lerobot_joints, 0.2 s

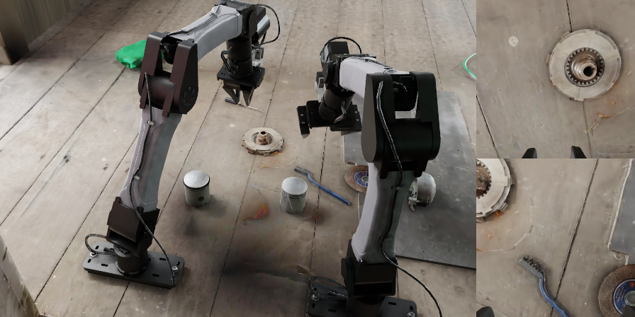R joints 17 95 75 -46 1 -1, 378 -112 127, 39 11 -91, 30 -95 1, 91. L joints -17 124 123 -78 -1 -7, 441 98 145, 18 -3 -98, -18 -98 0, 26. Camera -506 -101 787, 74 16 -66, 22 -98 0
{"right_j1.pos": 16.8, "right_j2.pos": 95.1, "right_j3.pos": 75.5, "right_j4.pos": -45.6, "right_j5.pos": 0.9, "right_j6.pos": -0.8, "right_grip.pos": 99, "left_j1.pos": -17.0, "left_j2.pos": 123.9, "left_j3.pos": 122.8, "left_j4.pos": -77.8, "left_j5.pos": -0.7, "left_j6.pos": -7.0, "left_grip.pos": 28}

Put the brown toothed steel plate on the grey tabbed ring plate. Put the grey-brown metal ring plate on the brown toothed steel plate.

{"right_j1.pos": 16.8, "right_j2.pos": 95.1, "right_j3.pos": 75.5, "right_j4.pos": -45.6, "right_j5.pos": 0.9, "right_j6.pos": -0.8, "right_grip.pos": 100, "left_j1.pos": -16.8, "left_j2.pos": 125.0, "left_j3.pos": 123.3, "left_j4.pos": -78.6, "left_j5.pos": -0.2, "left_j6.pos": -6.8, "left_grip.pos": 27}
